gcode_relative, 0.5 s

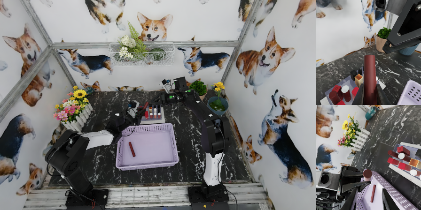R 439 -42 235, 16 89 -43, 42 -45 -78, 36. L 416 29 191, 72 -68 -12, -68 -73 5, 18. Camera -129 -44 889, 64 -2 -77, -3 -100 0

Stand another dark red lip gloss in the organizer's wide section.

T1 G91 G1 X4.9 Y17.5 Z-5.9 A0.5 B-0.5 C-0.1 S36.6
T2 G91 G1 X0.5 Y0.7 Z0.1 A0.0 B0.0 C0.0 S2.9
